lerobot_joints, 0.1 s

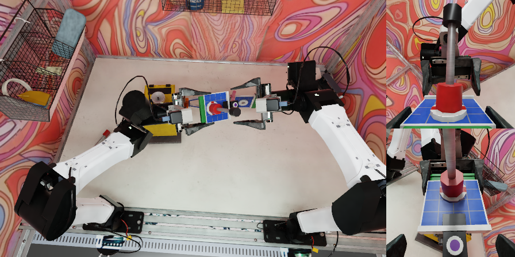R joints 13 86 77 -37 -81 -84, 281 -70 323, -11 99 -12, 78 16 61, 91. L joints -29 77 46 46 55 28, 258 7 336, 9 -99 14, -76 -16 -63, 78. Camera -87 24 853, 48 3 -88, 6 -100 0
{"right_j1.pos": 12.6, "right_j2.pos": 86.3, "right_j3.pos": 77.3, "right_j4.pos": -37.5, "right_j5.pos": -80.9, "right_j6.pos": -84.2, "right_grip.pos": 100, "left_j1.pos": -28.6, "left_j2.pos": 77.0, "left_j3.pos": 46.2, "left_j4.pos": 45.7, "left_j5.pos": 55.2, "left_j6.pos": 27.7, "left_grip.pos": 85}

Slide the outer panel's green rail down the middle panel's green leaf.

{"right_j1.pos": 12.6, "right_j2.pos": 86.3, "right_j3.pos": 77.3, "right_j4.pos": -37.5, "right_j5.pos": -80.9, "right_j6.pos": -84.2, "right_grip.pos": 100, "left_j1.pos": -28.8, "left_j2.pos": 77.1, "left_j3.pos": 45.7, "left_j4.pos": 45.0, "left_j5.pos": 54.5, "left_j6.pos": 27.3, "left_grip.pos": 40}
